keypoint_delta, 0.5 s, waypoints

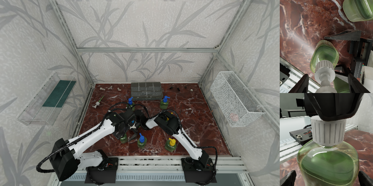R -119 847 290, -72 3 -69, -69 -1 72, 90. L -126 756 283, -5 98 17, 68 -9 73, 57. Camera 886, -1 77 64, 100 1 0

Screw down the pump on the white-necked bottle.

R501503500503499497497501504 L502513504492507491486496483
